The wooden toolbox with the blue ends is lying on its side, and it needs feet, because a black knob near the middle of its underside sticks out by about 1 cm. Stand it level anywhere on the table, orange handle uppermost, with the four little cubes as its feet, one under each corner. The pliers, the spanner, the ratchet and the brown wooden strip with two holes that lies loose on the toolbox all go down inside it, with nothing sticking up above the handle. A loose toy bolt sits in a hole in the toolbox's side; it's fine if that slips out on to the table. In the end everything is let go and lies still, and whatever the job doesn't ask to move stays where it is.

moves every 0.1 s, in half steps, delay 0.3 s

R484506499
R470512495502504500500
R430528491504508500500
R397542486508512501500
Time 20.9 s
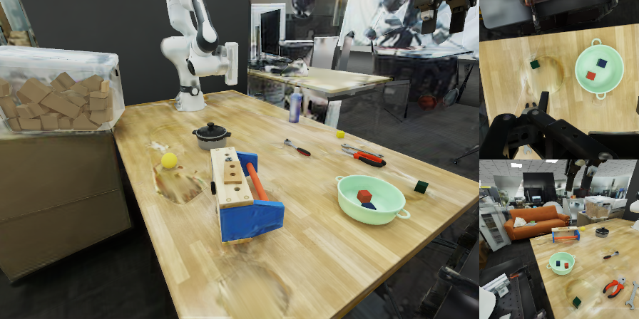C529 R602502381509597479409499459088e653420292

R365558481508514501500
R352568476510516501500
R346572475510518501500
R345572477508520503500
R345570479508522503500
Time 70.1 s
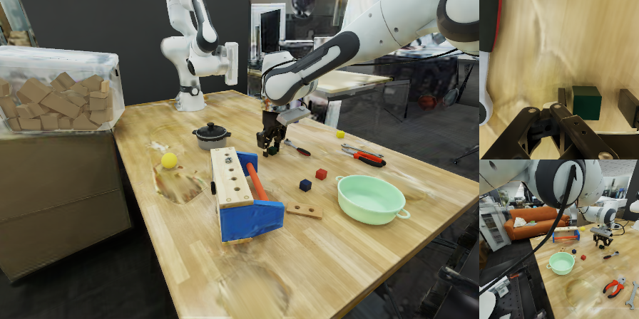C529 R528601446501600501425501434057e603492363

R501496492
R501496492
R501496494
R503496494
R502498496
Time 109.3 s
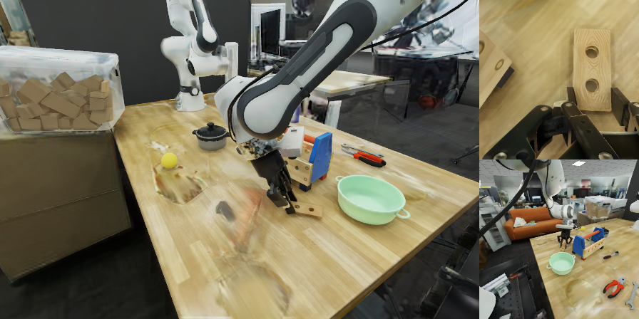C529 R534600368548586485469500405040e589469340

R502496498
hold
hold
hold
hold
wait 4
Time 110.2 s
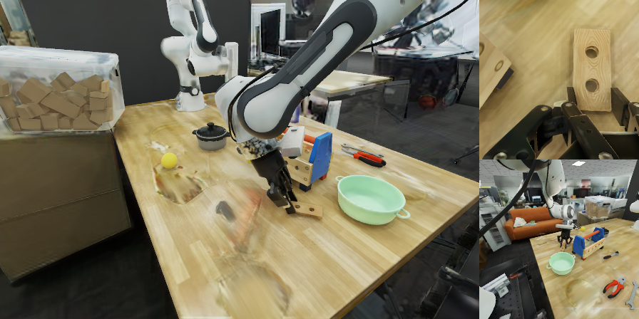C529 R534600368548586484469500405040e589469341

hold
hold
hold
hold
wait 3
R502494500
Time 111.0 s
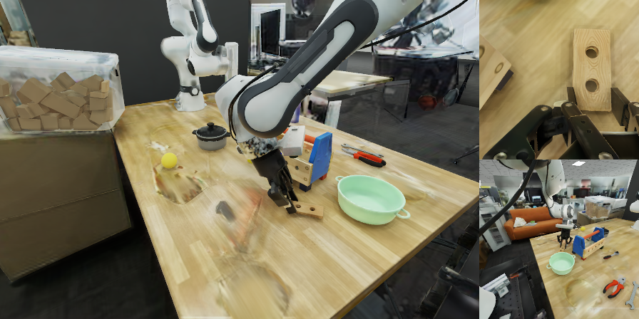C529 R534600368548586484469499405040e590468340

R504484498
R506456497
R509432495
R507394493
R505366492
R503342494
R503330494500498502490
R493338507497486508490
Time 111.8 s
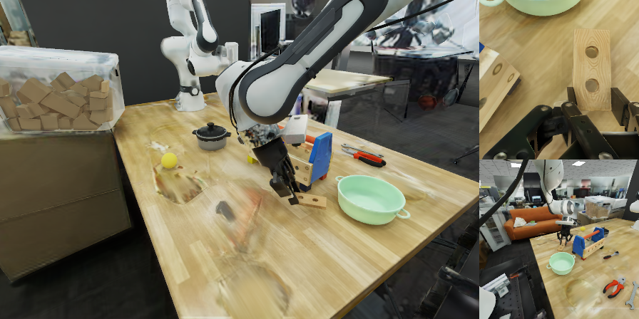C529 R535590368548586484470500405040e592462339

R486350519495474516490
R470374541490450525490
R458392560487432533490
R450404580488414537490
R439412593494406542490
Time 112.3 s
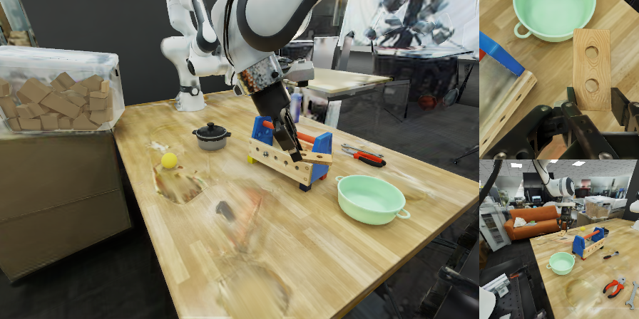C529 R533559370545588488478497402040e601448334

R431420598498402540490e533472493
R429424596503400536490e529478495
R438464581507414529490
R445504567508430523490
R462572545507454515490
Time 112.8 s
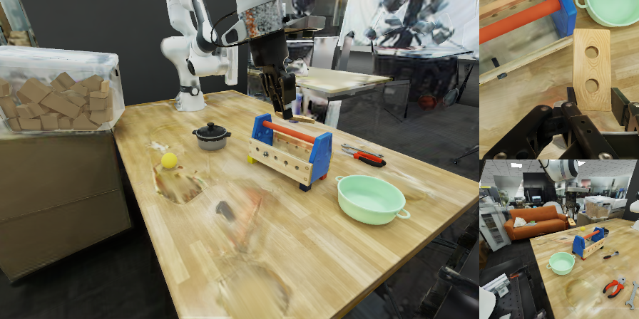C529 R524540384527596500533491406040e609441332

R473626530505472511490
R482652520503486506490
R488658521501492506490
R495626528502496504490
R501592536503500506490
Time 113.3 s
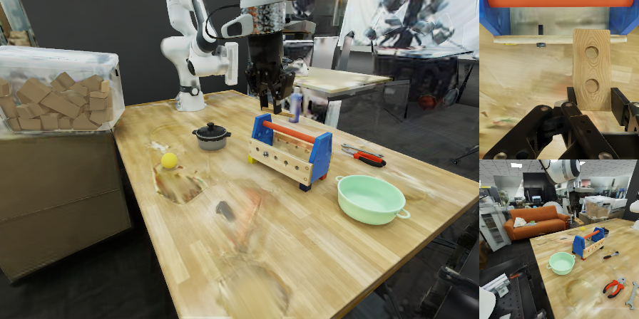C529 R519545393514598510565498424040e610440333

R501554536503502506490
R499528534505502507490
R492512525506500505490
R486508519506500505490
R483506514504498504490
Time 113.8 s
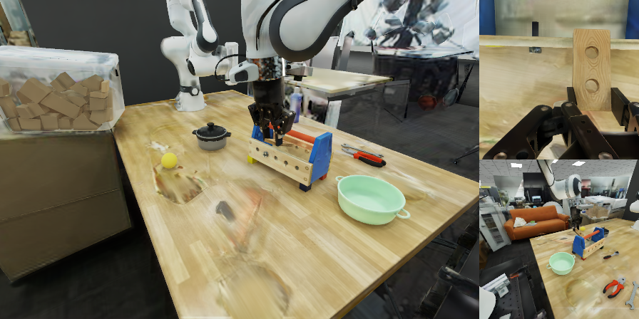C529 R522565395514599509566497425040e607446339

R483506512504498504490
R483506512504498504490
R483506512504498504490
R485506511
R487508509
R491506507
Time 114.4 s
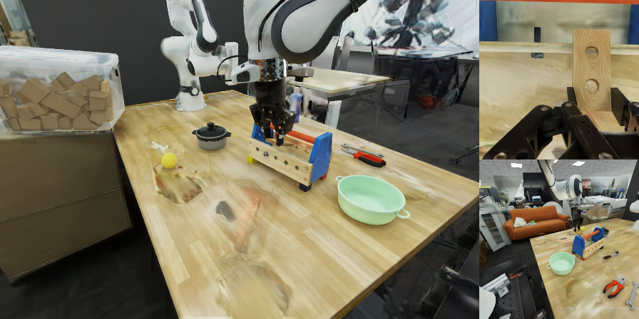C529 R522565397513599509566498425040e608446339

R493504505
R493502505
R495500506
R498498504
hold
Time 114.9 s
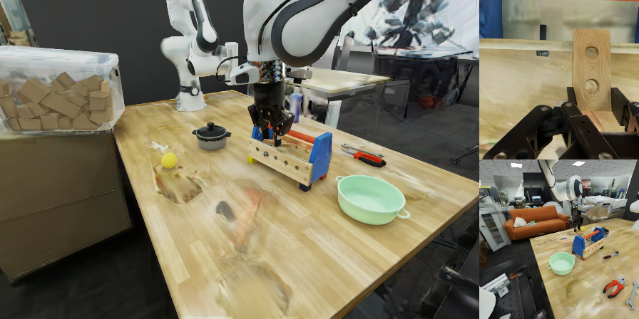C529 R521566397512599510567500426040e607447340

hold
hold
hold
hold
hold
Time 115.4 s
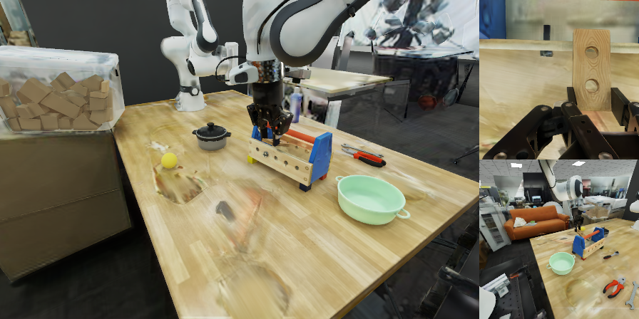C529 R520566398511599511567500426040e607447340

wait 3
R506502501
R512504503
R521510512
R531514517
R540520524
R546522526500496500490
R548524529
R544524528500494504490
R540524526499494506490
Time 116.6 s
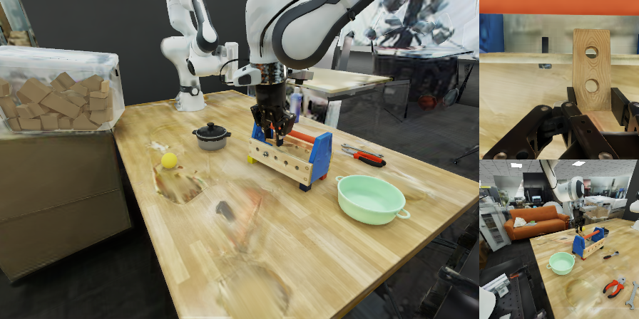C529 R524568401513598511566499425040e608448341

R536524525499494506490
R532524521499494506490
R528524519499496506490
R521526514499496506490
R517528512500496504490
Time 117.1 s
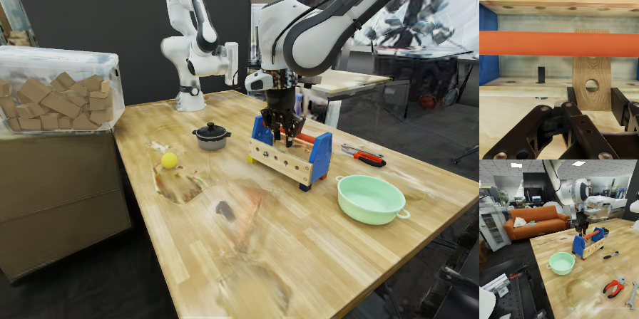C529 R532572407514598511566499425040e610448343

R511530507500494504490
R508530505500494504490
R504530502499494506490
R502530502499496506490
R502530500499496506490
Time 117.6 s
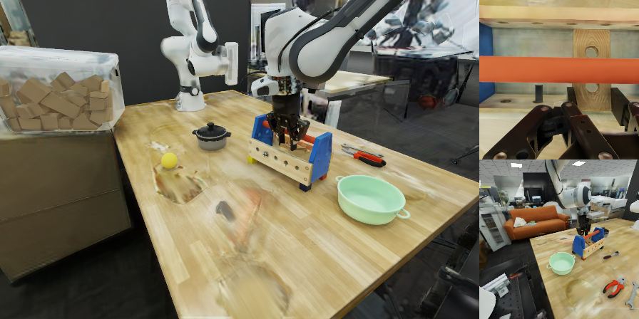C529 R535576410514598511566499425040e610449345

R502530500499496506490
R500526500499496506490
R500522500
R500516500
R500512502
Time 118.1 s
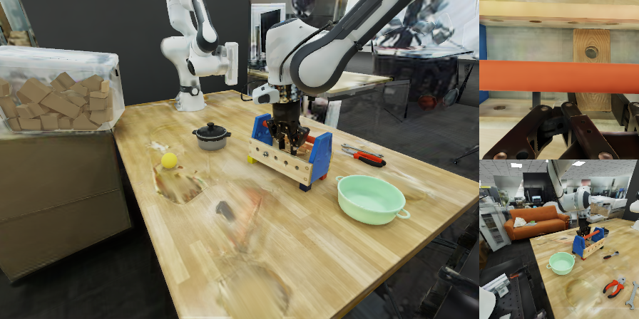C529 R536581410514598511567499426040e610451347

R500508502
R498504502
R498504500502498504514
R498502500502498504510
R500502500500498504510
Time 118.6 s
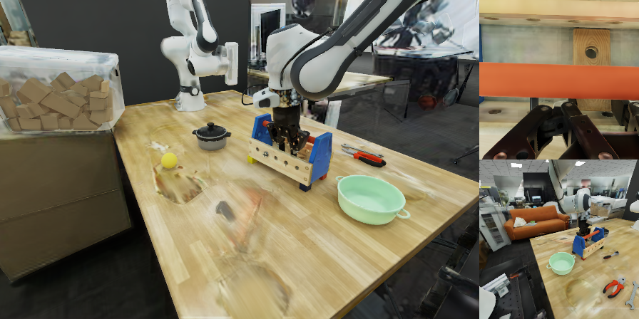C529 R536584410514599510567499426040e609453348

R502502498
R504502498
R504500498
R502498496
R500496496
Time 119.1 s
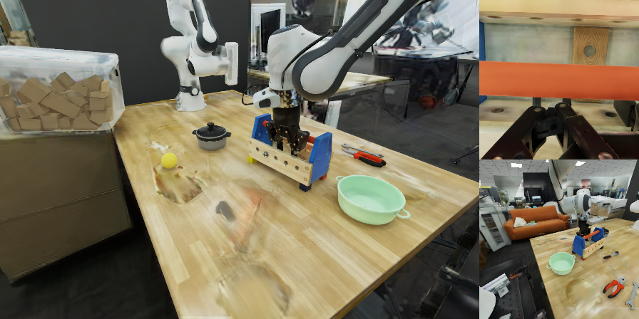C529 R536584410512599511567500426050e609453348

R498496496
R498496496
R500496498
hold
hold
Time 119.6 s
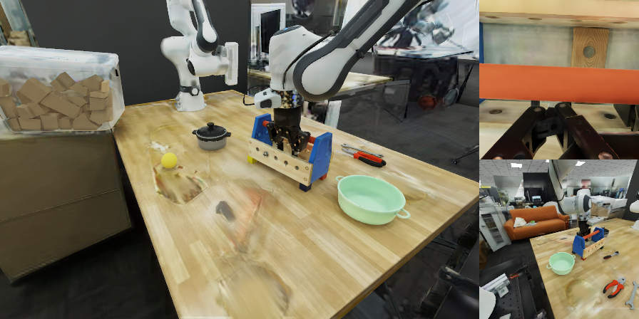C529 R536585410511599511568500427050e610453348

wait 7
R500494498
R500486498
R500470498
R500454498
R499438494
R497426488
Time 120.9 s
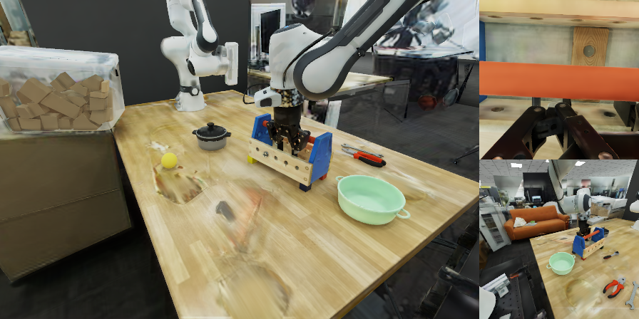C529 R536583410511599511568501427050e610452347

R490414479
R485408472
R498404482496512498500
R515404493496522498500
R560424528494542497500
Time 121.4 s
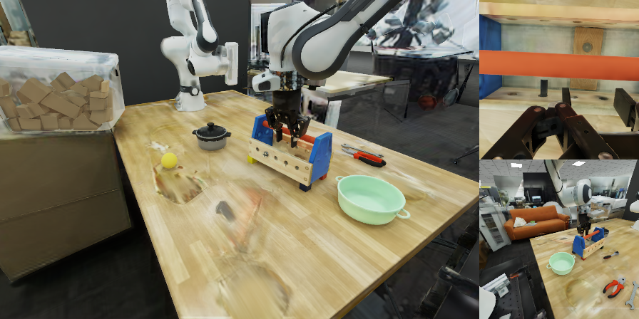C529 R534571410511599512568501427050e613447344

R593444555492560497500
R625480578492574497500
R638506591492580497500
R640530591492584495484
R636540589493584493484
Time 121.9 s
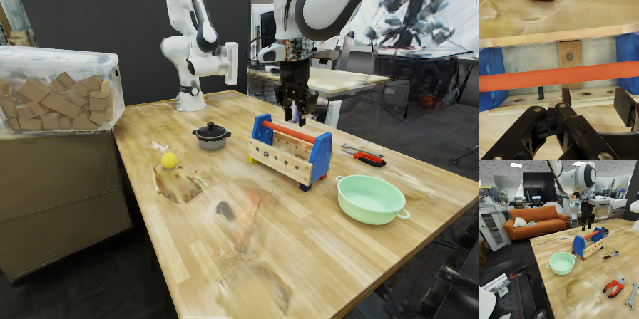C529 R542556412514599507553499415050e618440340

R628548588493586489487
R622554592495584487500
R617556597495584486500
R617558599495584486500
R619558604498584484500
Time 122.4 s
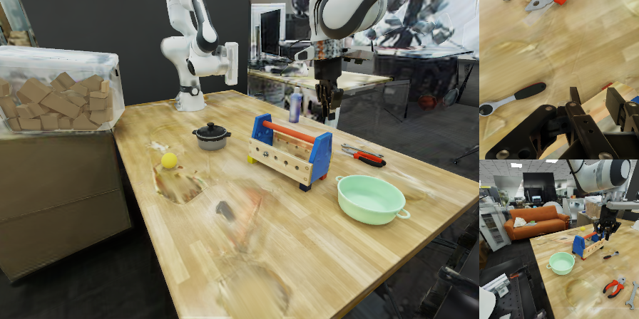C529 R572560428519598495505494400034e624441345

R619560606498584482500
R609566601498576480500
R596574595500570480500
R561582574500552484500
R535586557499538488500
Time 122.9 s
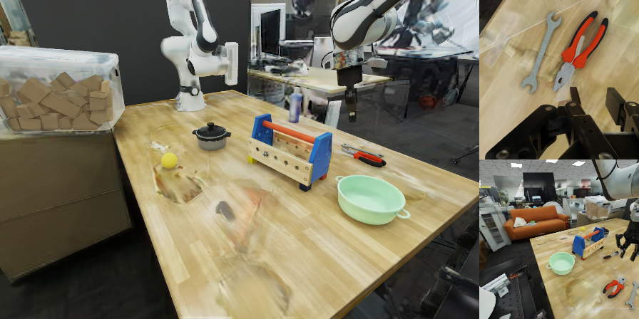C529 R600568444523596483455495411034e627451356

R507572537499524492500
R492556525501514494500
R486534517500508496500
R485518513500506496500
R485510513500506496500
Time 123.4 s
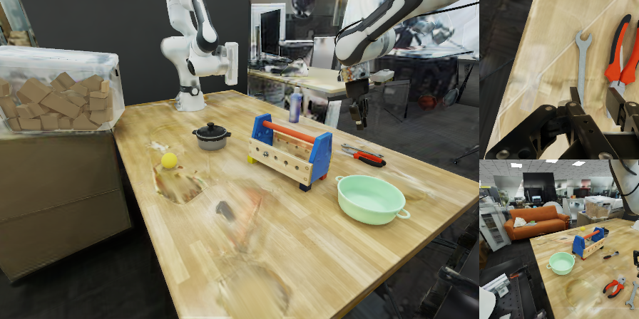C529 R613580454524594476433499426034e628464366

R487508511500506496500
R487510509500506496500
R487512507
R489512507
R493508505
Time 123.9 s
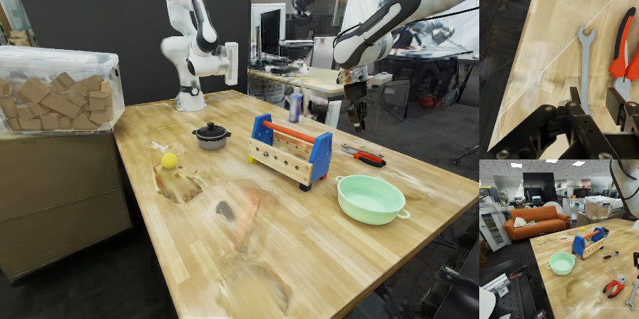C529 R613582455524594476431499427034e628467367

R497504506
R502498504
R504496502
R504496500
R502498498
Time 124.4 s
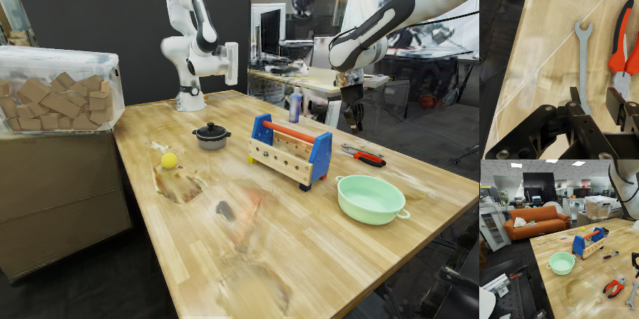C529 R611584456525594476430500429034e627470368

R500498496
R500498496
R500498496
R500498496
R500498496
R500498496
R501508494
R501516492
R503536490
R503556490
R501570494
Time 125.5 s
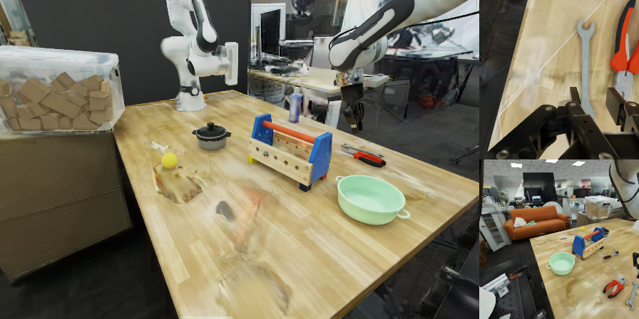C529 R612584456525594476430500429034e626471368

R500578500
R498572504
R497564506
R497548508
R497536510
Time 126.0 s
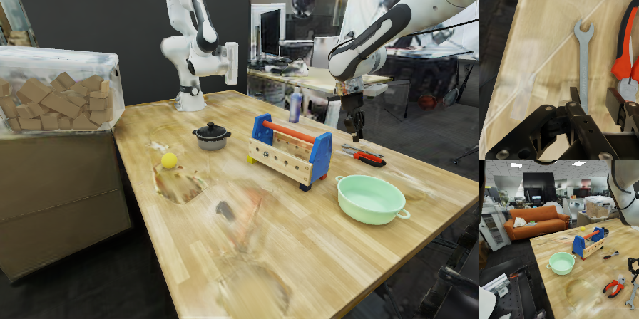C529 R612592453526593474430499429034e626473369

R497526512
R497518512
R497514512
R497514512
R497514512
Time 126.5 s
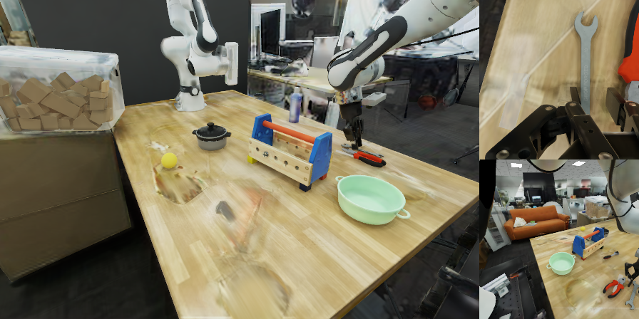C529 R613599452526593473430499428034e626477370

R497514512
R499512508
R502510504
R502504502500500500467
R502500500500500500467
R502502500500500500469
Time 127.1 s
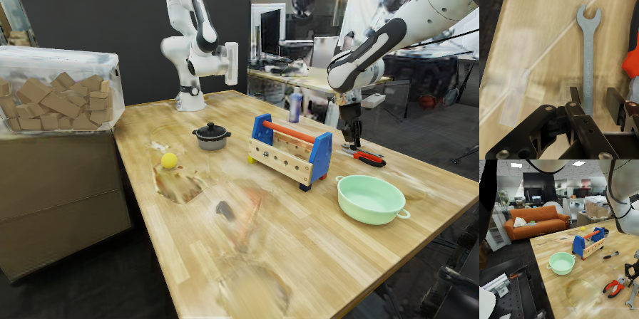C529 R612600453525594475430500429034e626477370

R500502498500500500479
R500502498500500500488
R500502498500500500489
R500502498500500500489
hold
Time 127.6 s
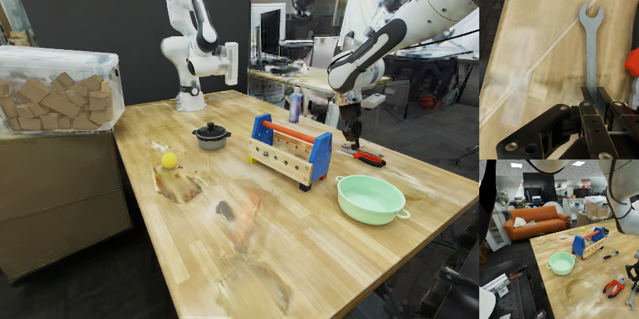C529 R612600454525594476430500429012e626477370

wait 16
R501492494
R501484492
R495456487500500504490
R492426483499500506490
R472386479500504516490
R452352477502508524490
R427332469500512538490
R409326459500514546490
R398332450499516554490
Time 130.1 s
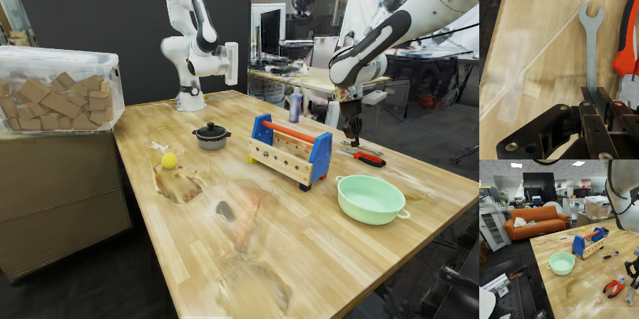C529 R609595453521595476429498429012e627472368

R393342446501516558490
R389352443500516560490
R387358445500516562490
R385362445498516562490
R382364449498516564490
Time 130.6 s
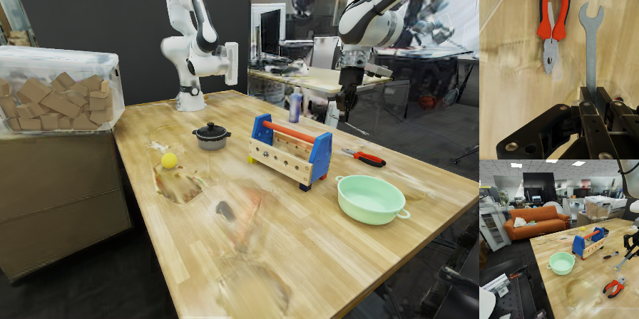C529 R589568447489597477425476438012e633454360

R384382451498516564490
R386398455500514562490
R413458464501510550490
R436510474502508538490
R463556485504504524490
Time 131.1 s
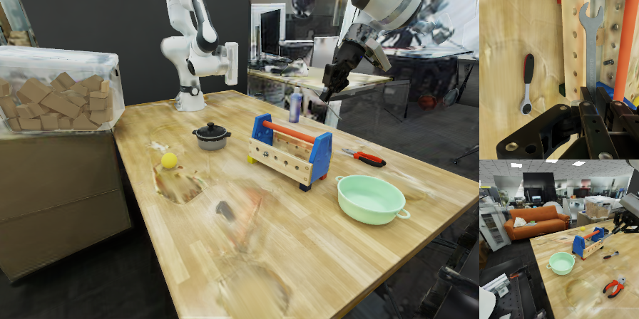C529 R565546438449583478433446450012e639443352

R474582494502500516490
R476572500503498512490
R472552503505498511490
R471522507505498511490
R473500510505498509490
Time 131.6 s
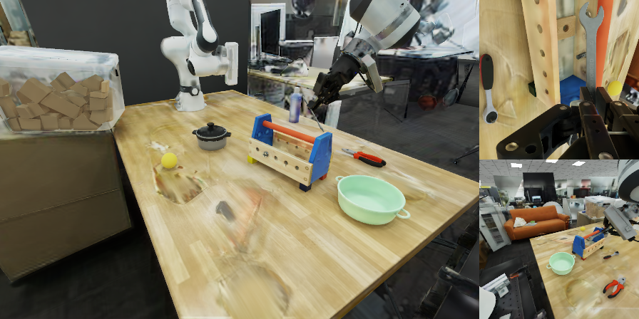C529 R555555431435574480440435454012e640442352

R477484514507498509490
R482478516507498509490
R484476517507498509490
R488476517505498507490
R488476517505498507490
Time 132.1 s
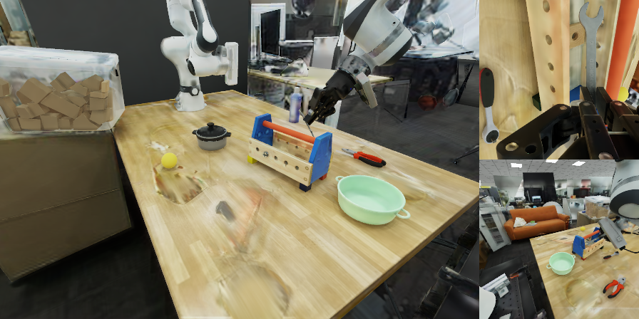C529 R552563429434573480441434454012e639446355

R488476517505498507490
R490478517505498507490
R493482513
R497488508
R500492502
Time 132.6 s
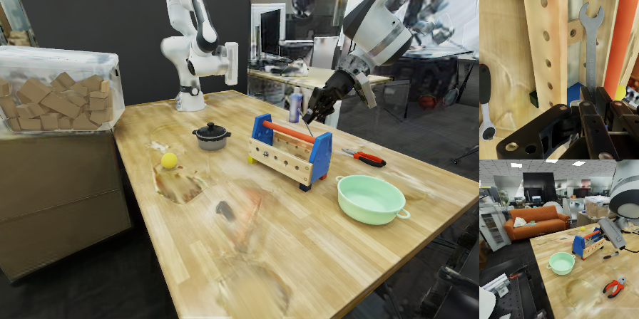C529 R551562430433572481442433453012e639446355

R502496498
R502498496
R503498494
R502500496
hold
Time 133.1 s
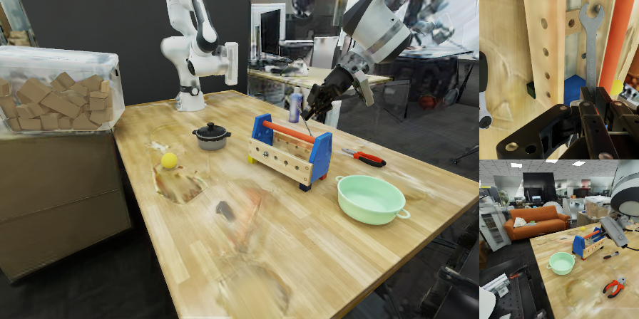C529 R550560432432571482443434452012e639446355

hold
hold
hold
R496504496
R495508493
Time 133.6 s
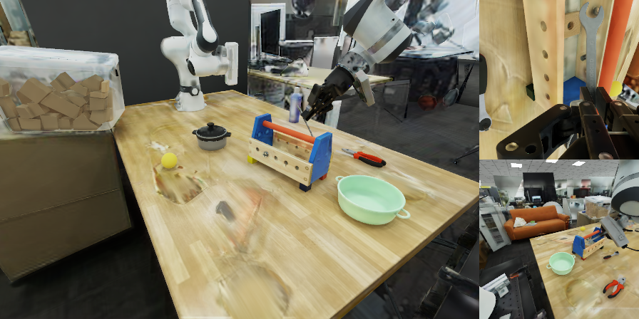C529 R551560431432571481444433452012e638446355

R489520487
R482532478
R476546474
R473556471
R470562475
R468562477
R468558479
R470554481
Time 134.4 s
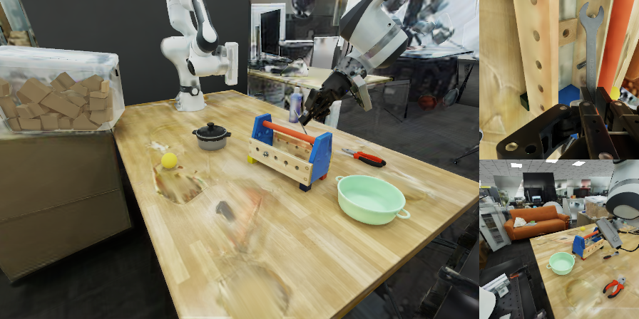C529 R547564427432570479445432452012e637447356

R473552483
R475550486
R481544488
R485540493
R490530497
